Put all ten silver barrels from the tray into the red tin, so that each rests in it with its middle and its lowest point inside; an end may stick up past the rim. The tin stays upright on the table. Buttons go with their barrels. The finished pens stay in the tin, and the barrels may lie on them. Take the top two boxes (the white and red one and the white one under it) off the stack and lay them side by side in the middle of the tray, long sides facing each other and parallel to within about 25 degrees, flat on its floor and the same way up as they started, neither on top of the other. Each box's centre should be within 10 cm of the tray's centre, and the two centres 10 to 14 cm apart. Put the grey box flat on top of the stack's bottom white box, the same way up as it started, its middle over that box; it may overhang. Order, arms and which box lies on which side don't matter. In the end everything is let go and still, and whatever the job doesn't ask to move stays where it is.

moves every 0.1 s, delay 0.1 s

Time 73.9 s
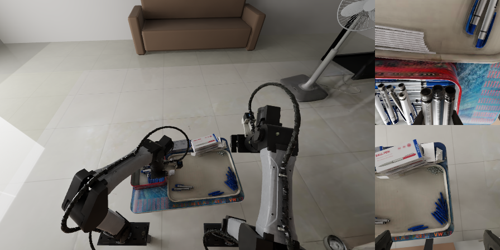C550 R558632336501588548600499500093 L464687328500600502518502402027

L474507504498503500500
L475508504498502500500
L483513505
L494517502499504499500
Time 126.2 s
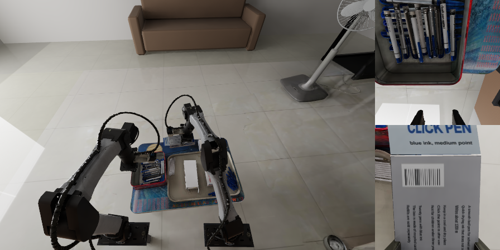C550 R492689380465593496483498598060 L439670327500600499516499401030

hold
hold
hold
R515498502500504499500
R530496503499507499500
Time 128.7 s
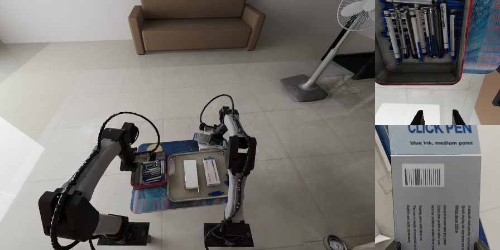C550 R537693382465594506524503597059 L439670327500600499516499401030

R506504503501503499500
R505502503502502499500
R504502503
R503503502
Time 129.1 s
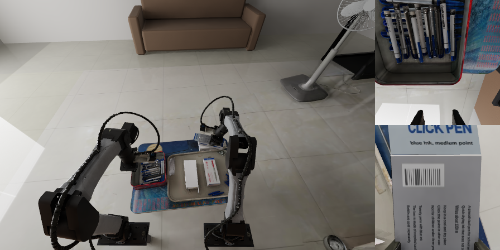C550 R538696382465594506524502597059 L439670327500600499516499401030

R503500502
R503498503
R503497503
R503497503501502499527
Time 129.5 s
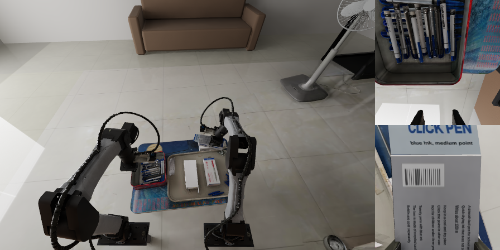C550 R538697382465594507524502597059 L439670327500600499516499401030

R503497502501502499527
R503497502501502499516
R503497501
R503497500
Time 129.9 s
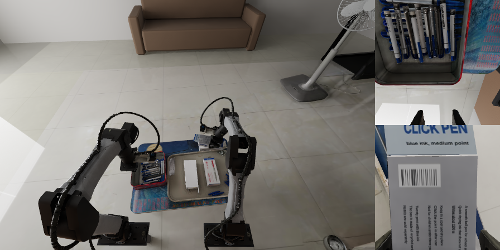C550 R538697383465594508525501597086 L439670327500600499516499401030

R503498500
R502499500
hold
hold
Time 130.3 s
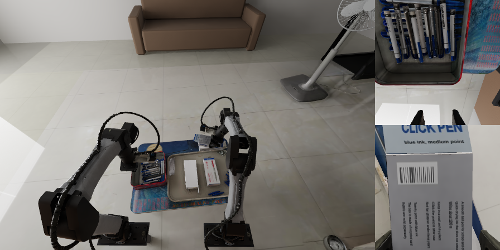C550 R539696383466594508526501597086 L439670327500600499516499401030

hold
hold
hold
R500483499
R500467499
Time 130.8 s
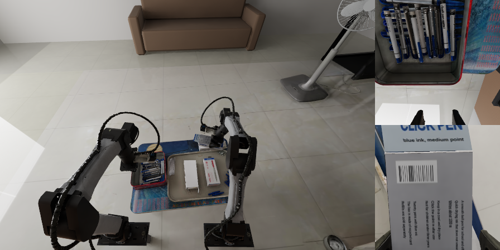C550 R539696383466594508526501597086 L439670327500600499516499401030

R505451498
R510445496501500500500
R516448488
R520451483498499500500
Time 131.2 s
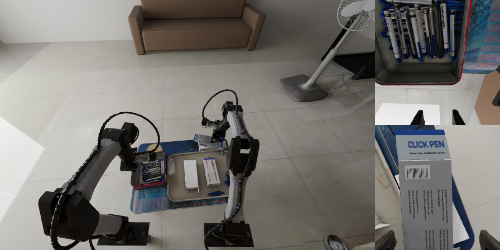C550 R541680385467594512528497596086 L439670327500600499516499401030

R514468484498498500500
R506484486497497500500
R499498489496496501500
R497501494497496501500
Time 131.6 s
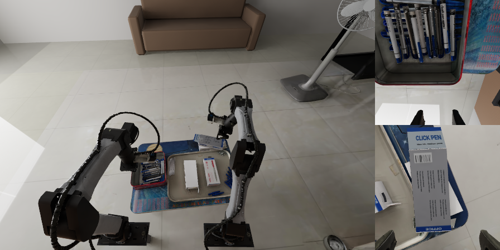C550 R546672381467594512530499596086 L439670327500600499516499401030

R497501497499496500500
R497502499500497500500
R497503500
R497503500
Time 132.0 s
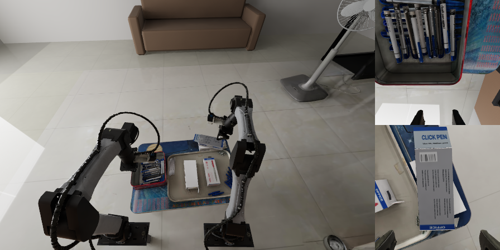C550 R546671381467594511528499596086 L439670327500600499516499401030

R497503500
R498503500
R498503500
R499503500
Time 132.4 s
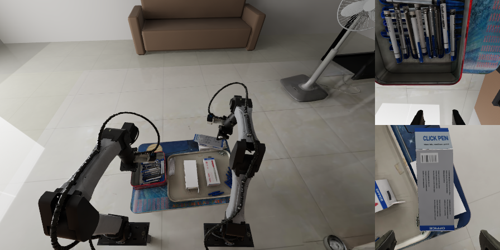C550 R546671381467594511527498596086 L439670327500600499516499401030

R499503500
R500503500
R500503500
R500503500
R500503500
R500503500
R500502501
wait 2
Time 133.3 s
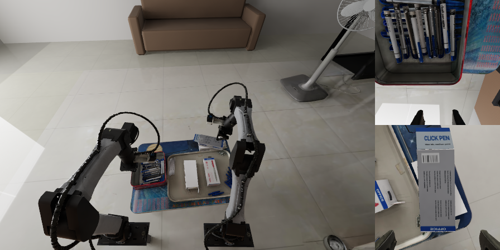C550 R545672380467594510526499596086 L439670327500600499516499401030

hold
hold
hold
hold
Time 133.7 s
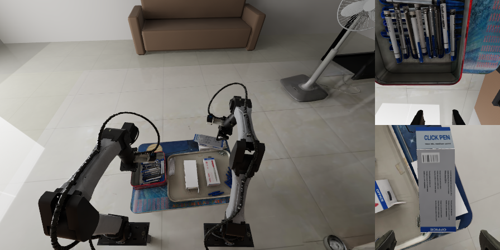C550 R545672380467594510526499596086 L439670327500600499516499401030

done
